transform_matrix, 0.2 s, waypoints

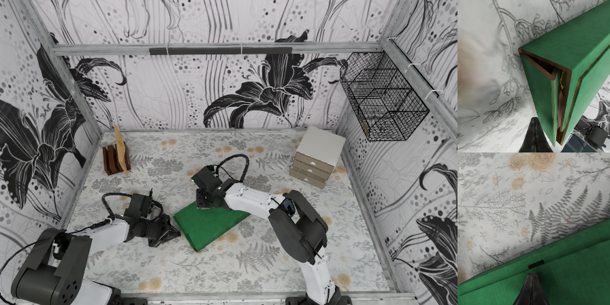R 353 47 59, 41 31 -86, 17 -95 -26, 0. L 234 142 27, 14 -67 -73, 30 -67 68, 0. Camera -117 -38 910, 63 0 -78, -1 -100 0
right matrix: 0.895 0.173 0.412 0.353 0.039 -0.949 0.313 0.047 0.445 -0.264 -0.856 0.059; gripper: 0.000
left matrix: 0.942 0.304 0.144 0.234 0.319 -0.672 -0.668 0.142 -0.107 0.675 -0.730 0.027; gripper: 0.000

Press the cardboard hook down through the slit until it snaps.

right matrix: 0.903 0.168 0.396 0.349 0.048 -0.954 0.295 0.043 0.427 -0.248 -0.869 0.052
left matrix: 0.943 0.277 0.183 0.245 0.325 -0.658 -0.680 0.137 -0.068 0.701 -0.710 0.036
